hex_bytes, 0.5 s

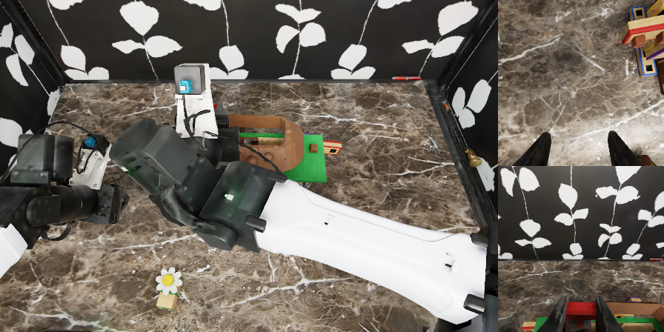R -62 374 334, 6 20 98, 100 -1 -6, 26. L -276 567 280, 8 87 49, 98 0 -18, 56. Camera 712, -1 85 53, 100 1 0

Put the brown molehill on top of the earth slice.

7B27D97E581E7F57E1FFF8048007FE80080080060F
